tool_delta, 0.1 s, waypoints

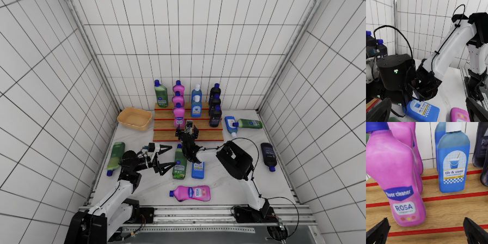R 19 746 588, 0 11 99, 99 13 -1, 92. L -60 645 330, 96 -4 29, 28 -15 -95, 91. Camera 889, 0 76 64, 100 1 0

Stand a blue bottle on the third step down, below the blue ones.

R521533495491496512501 L485481516515490488501
